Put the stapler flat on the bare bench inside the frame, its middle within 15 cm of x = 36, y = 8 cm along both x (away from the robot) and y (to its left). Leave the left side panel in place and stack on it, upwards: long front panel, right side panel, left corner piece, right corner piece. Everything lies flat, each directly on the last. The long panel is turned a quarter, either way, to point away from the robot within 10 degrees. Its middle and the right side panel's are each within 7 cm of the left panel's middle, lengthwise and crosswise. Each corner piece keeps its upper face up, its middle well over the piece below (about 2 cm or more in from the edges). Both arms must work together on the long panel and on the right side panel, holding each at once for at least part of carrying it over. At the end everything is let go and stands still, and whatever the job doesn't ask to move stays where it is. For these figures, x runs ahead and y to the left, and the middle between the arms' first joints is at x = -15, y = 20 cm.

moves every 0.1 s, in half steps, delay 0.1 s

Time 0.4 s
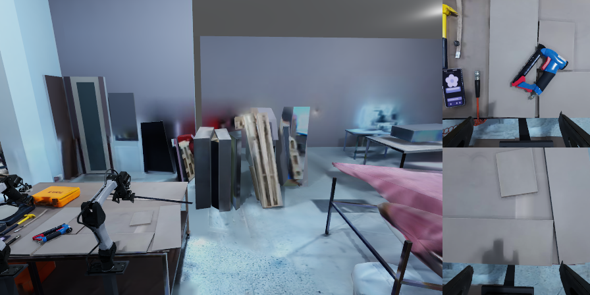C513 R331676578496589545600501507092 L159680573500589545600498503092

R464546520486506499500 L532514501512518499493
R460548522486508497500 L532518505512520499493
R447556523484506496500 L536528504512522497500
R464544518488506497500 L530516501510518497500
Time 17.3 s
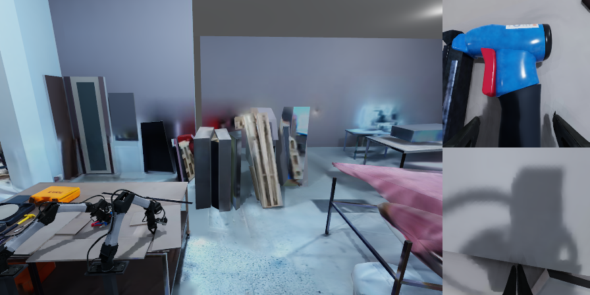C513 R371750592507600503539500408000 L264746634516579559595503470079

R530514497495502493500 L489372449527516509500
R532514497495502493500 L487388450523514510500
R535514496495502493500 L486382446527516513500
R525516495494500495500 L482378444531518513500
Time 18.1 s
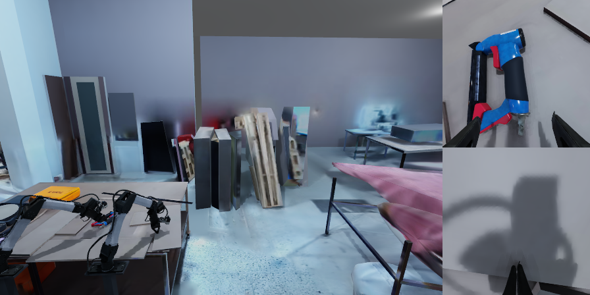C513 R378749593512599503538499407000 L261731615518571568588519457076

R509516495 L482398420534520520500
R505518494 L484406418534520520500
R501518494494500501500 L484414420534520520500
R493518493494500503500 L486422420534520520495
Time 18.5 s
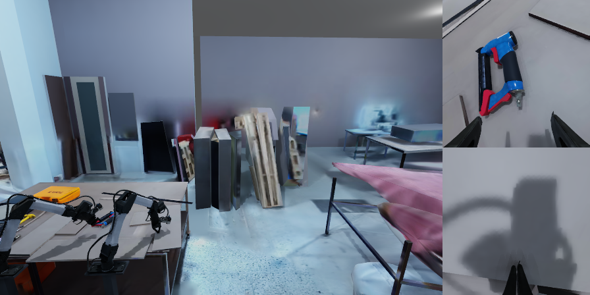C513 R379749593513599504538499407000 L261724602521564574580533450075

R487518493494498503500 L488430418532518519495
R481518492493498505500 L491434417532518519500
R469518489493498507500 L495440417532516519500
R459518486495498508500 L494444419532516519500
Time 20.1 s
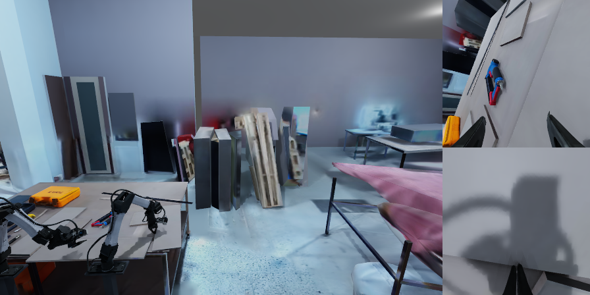C513 R373749592511599504539499408000 L269723552535539585538577449066

R455546483493498511500 L502474424527512515500
R457546483493498513500 L495478447521508512500
R458546482493498513500 L493490453523508514494
R458546482492498515500 L491500447524508517494
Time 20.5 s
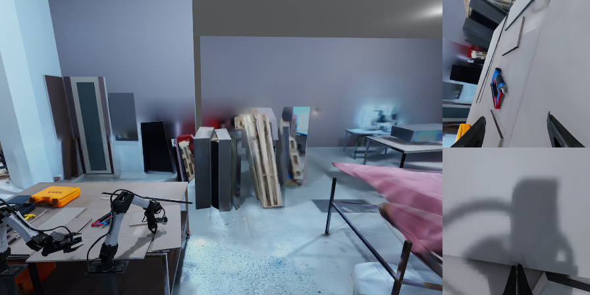C513 R373749592512599504538499408000 L271722541541533585530584454064

R456546481492498515500 L495508435526512521500
R456546481490498515500 L490522441528514523500
R458546482490498515500 L487532450530514523500
R455546483490498515500 L482536462530512525500
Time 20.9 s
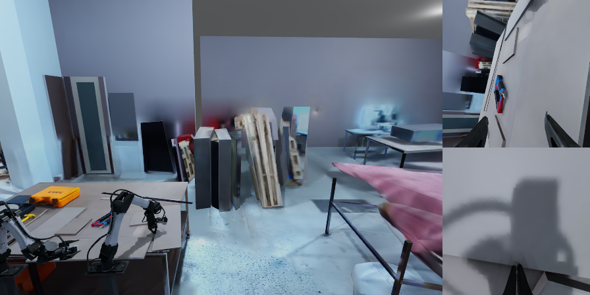C513 R373749592512599504538499408000 L273726530547526584521590461060

R457546483490498515500 L477548471529512527500
R457546483490498515500 L476548481528510525500
R457546483490498515500 L475550487525510527500
R457546483490498515500 L479544492522508524495
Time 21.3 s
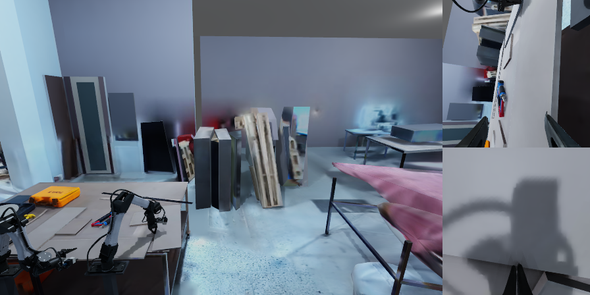C513 R373749592512599504538499408000 L272737524552520583511595470060

R457546483490498515500 L485530494516506518495
R457546483490498515500 L488522497513504513500
R457546483490498515500 L490514497509502509500
R457546483490498515500 L492508497509502507500
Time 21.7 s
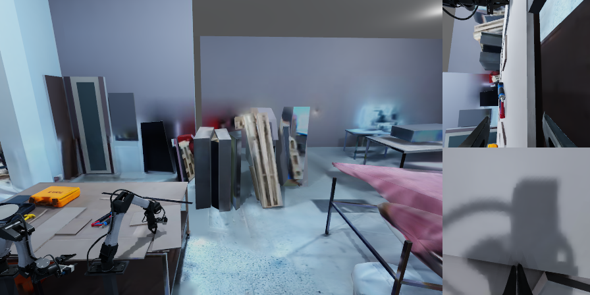C513 R373749592512599504538499408000 L270746523554519582501597477056

R457546483490498515500 L494500497508500505500
R457546483490498515500 L494500499506500505500
R457546483490498515500 L496498500
R457546483490498515500 L498498500
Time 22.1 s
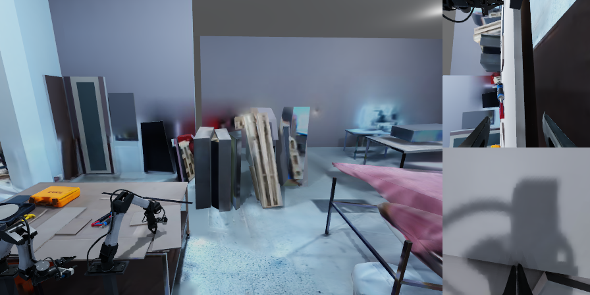C513 R373749592512599504538499408000 L269749523554519582498598478056

R457546483490498515500 L500498498
R457546483490498515500 L502492498
R457546483490498515500 L504484498
R457546483490498515500 L506478497
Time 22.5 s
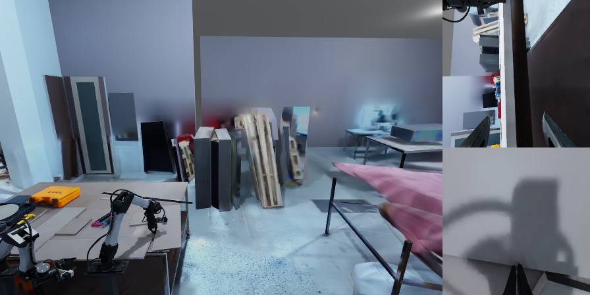C513 R373749592512599504538499408000 L268752523554520582497598479056

R457546483490498515500 L506478497
R457546483490498515500 L506478497
R457546483490498515500 L506478499
R457546483490498515500 L506478499
R457546483490498515500 L506478499
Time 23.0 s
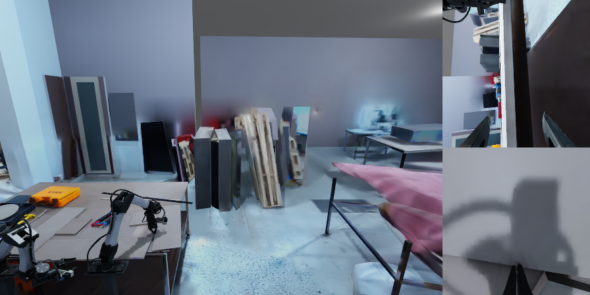C513 R373749592512599504538499408000 L268752523554519582496598479056

R457546483490498515500 L506480499
R457546483490498515500 L506482499
R457546483490498515500 L506486499
R457546483490498515500 L504492498
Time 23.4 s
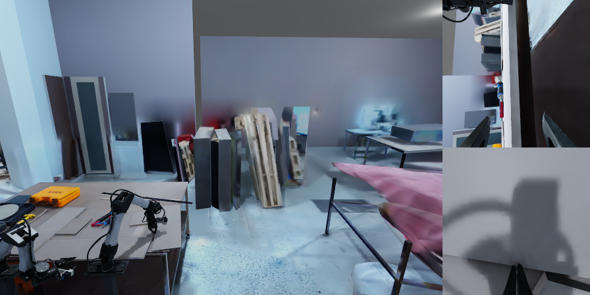C513 R373749592512599504538499408000 L268750523553518583498598480056

R457546483490498515500 L502496498
R457546483490498515500
R457546483490498515500
R457546483490498515500
R457540483490498515500
R457534483490498515500
R458518482490498515500
R460502482492498515500
R461496486493496513500
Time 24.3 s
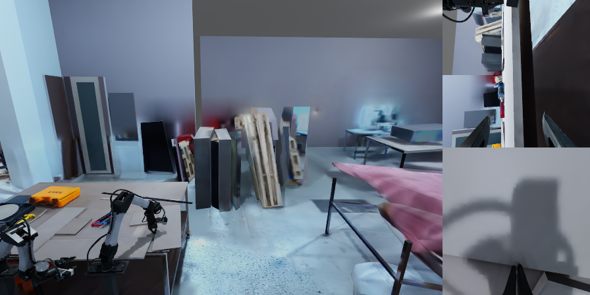C513 R372749592511599504539499408000 L269749523554518583499598480056

R470488495497498510500
R476496501501498506500
R481504508504498504500
R479512506
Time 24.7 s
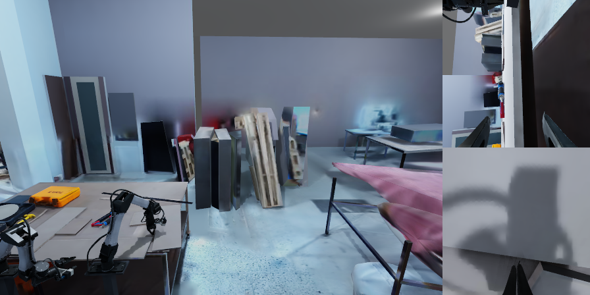C513 R370750590508600500539497408000 L269749523554518582499598480056

R479518504
R476524498499498506500
R475528491495498508500
R471534487493498509500
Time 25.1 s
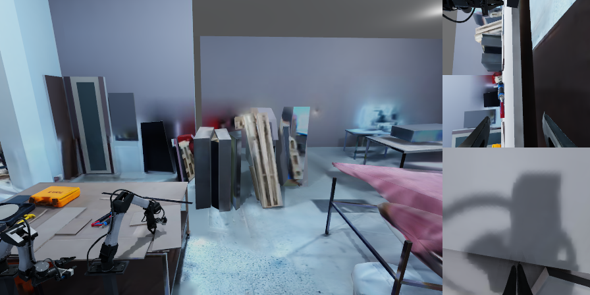C513 R371749592510599504539500408000 L269749523554518582499598480056

R471540485493498509500
R469544485493498509500
R468544479489498511500
R468542477489498511500
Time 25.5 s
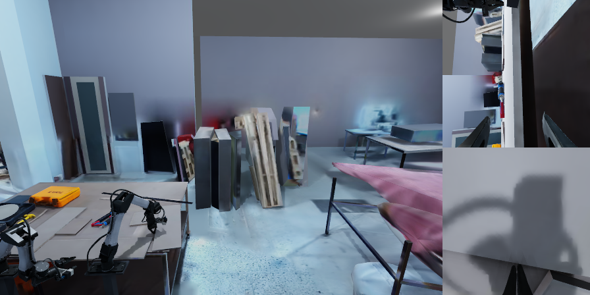C513 R371750593510599506539502408000 L269749523554518582499598480056

R470540477489498509500
R472540477489498509500
R472540477489498509500
R472538477489498509500
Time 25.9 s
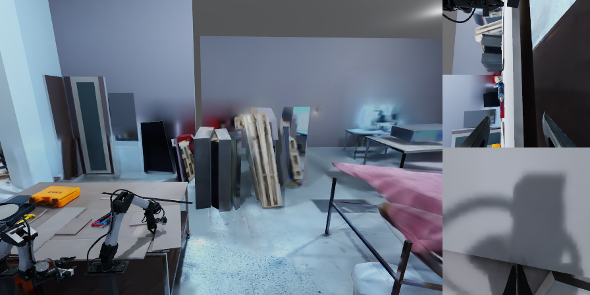C513 R370751593509599506539502408000 L269749523554518582499598480056

R476528481491500507500
R479522486493500507500
R479522486493500507500
R481514488493500507500
R481506488493500507500
R487498491493500505500
R493490493495500506500
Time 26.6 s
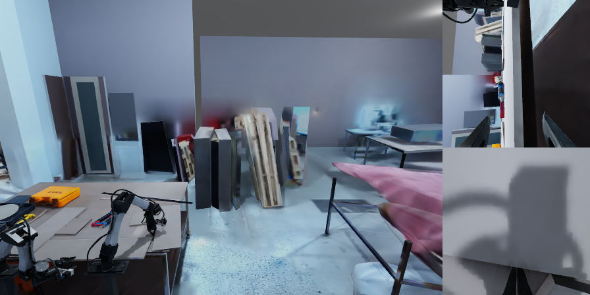C513 R370752592508600503539500408000 L269749523554518583499598480056

R504490498
R517490508
R529488515502500498500
R535488516
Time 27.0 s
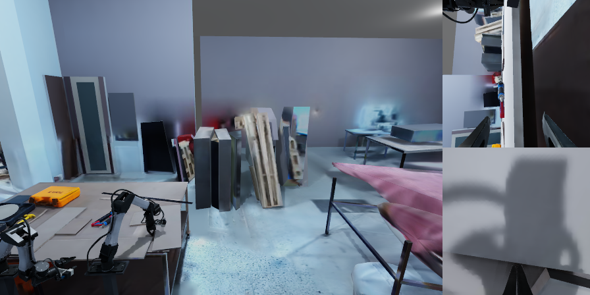C513 R369752590507600501540498408000 L269749523554518583499598480056

R539488510503502494500
R543488509501502494500
R550488507501502492500
R559486508501504488500
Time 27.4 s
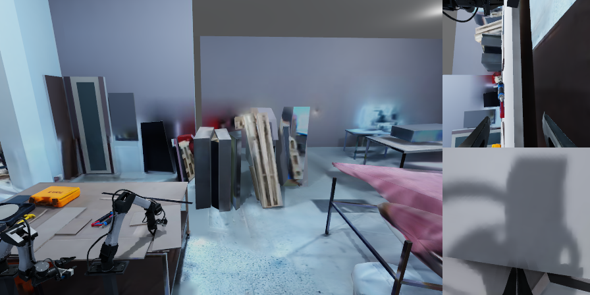C513 R371752591505600500540498408000 L269749523554518583499598480056

R561486508501504486500
R562486506502504484500
R554486506502502484500
R550488505501502486500
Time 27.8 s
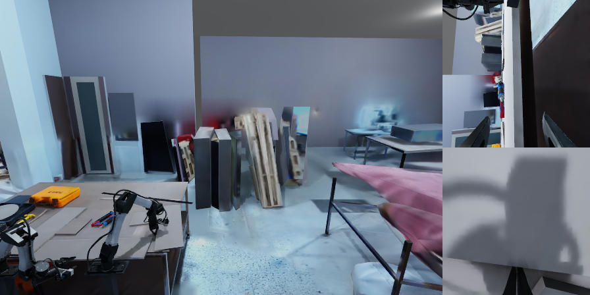C513 R374751592506600501540498408000 L269749523554518583499598480056

R538488504501502488500
R528488503501502490500
R508488503501502494500
R492488501500502496500
R488488499502502498500
R482474496502502500500
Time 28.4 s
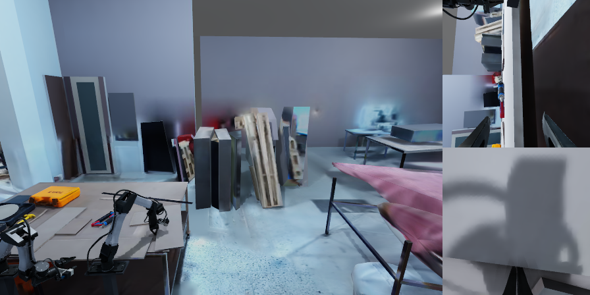C513 R374751592506600500540498408000 L269749523554518583499598480056

R472460495
R476448499
R482442502506502499500
R492454503506502499500
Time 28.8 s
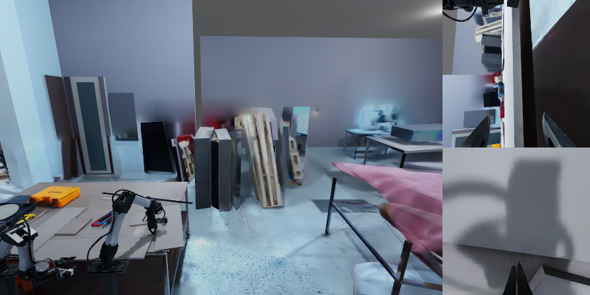C513 R371749590505600499540497409000 L269749523554518583499598480056

R495464508506502499500
R497470512508502497500
R499470512508502497500
R499470512508502497500
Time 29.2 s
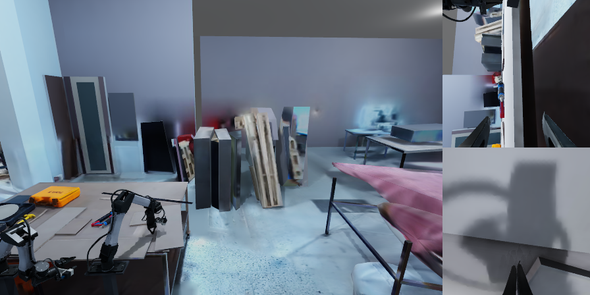C513 R370748590505600498540496408000 L269749523554518583499598480056

R499470510508502497500
R501472512508500497500
R499482508
R500492504
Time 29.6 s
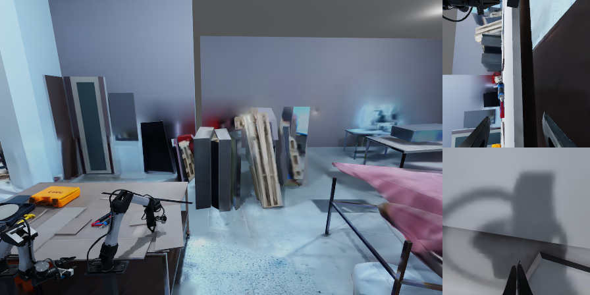C513 R370745591506600501540499408000 L269749523554518583499598480056

R500498504
hold
hold
hold
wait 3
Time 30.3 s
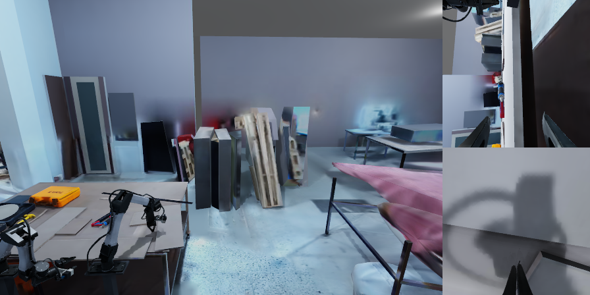C513 R370744591506600502540499408000 L269749523554518583499598480056

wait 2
R496490502500500502514 L507502511
R492478501500500502506 L512504519
R479454504510502503505 L524508537
R469434505518502504500 L531514553
R472440503518502504500 L523522549503502510500
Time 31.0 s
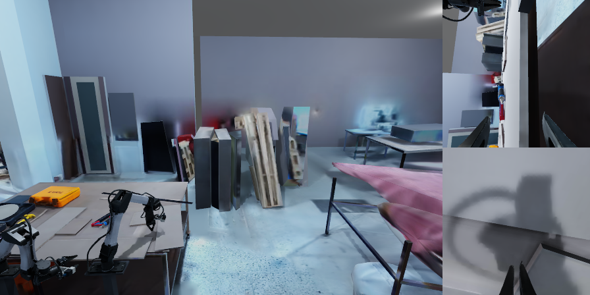C513 R368740592505600503540501408006 L272747526554516583504598478056

R463446492521502508506 L523532545503504514500
R452458481525504515506 L525534545503506514500
R448470475521504514500 L524530543503504512500
R444466476526502517506 L518532536503504512495
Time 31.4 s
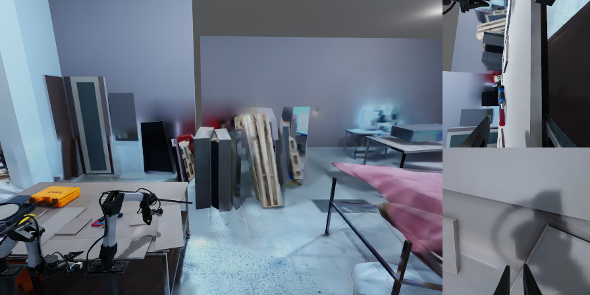C513 R363727592503598518539516409012 L276747533553516583504598478056

R438468475530502519506 L515532528503506512495
R448482476522502518500 L510530521501504510500
R448476478524502519505 L504524517501504510482
R442476478528502519505 L499520510501502508482
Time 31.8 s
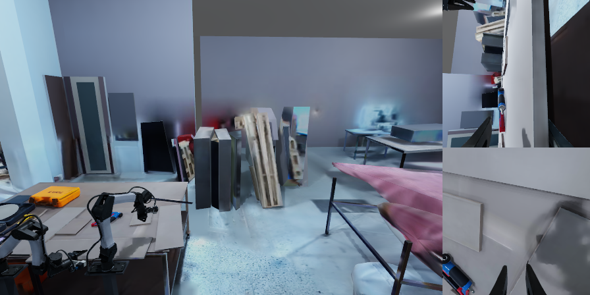C513 R355717590498592538536536414020 L279749536555518582501598478043

R450486477520502518500 L497514512501500506491
R446476478524502519506 L497498514502496502484
R444476480528502521506 L497492514502496502484
R450488479520500518500 L494486515502496498492
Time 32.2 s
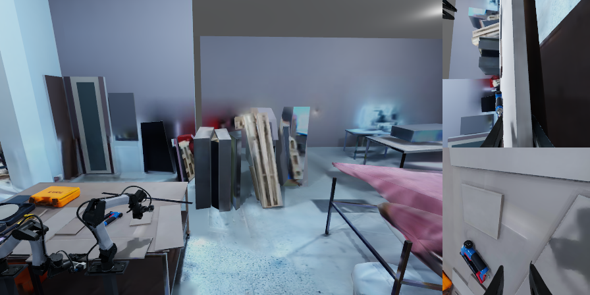C513 R349710588494585552533551421027 L279751536556520581497597478024

R446482482522500518505 L496470518504494496480
R439482486526500521505 L496460520504494496480
R449496485518502518500 L494466519502496500483
R447490486520502520506 L494470519500498500485
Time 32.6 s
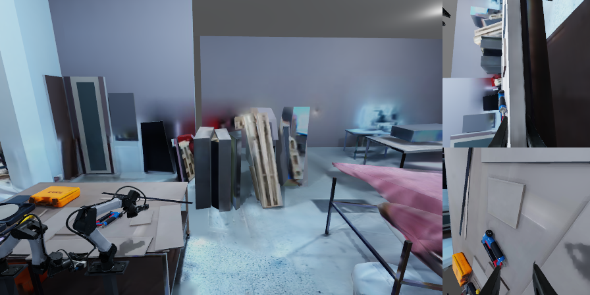C513 R340701586489573568530567433032 L280747537554518582498598480016

R441490490524504523506 L492474519498498498486
R451502489516502520500 L492482517498500500487
R447496490518504520506 L492452519500500500487
R440498498522504520506 L492420521500500500487
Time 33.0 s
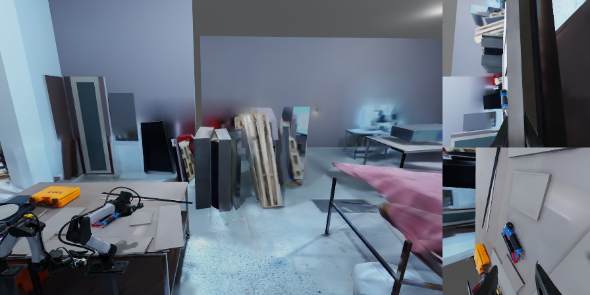C513 R330693585483556581525582448041 L280744537554520582498598478014

R432496499526506523508 L494398523
R446502500522512520505 L496390520508500499490
R464516502512514517500 L498398516512498499490
R479526506507516515505 L499408512514498497490
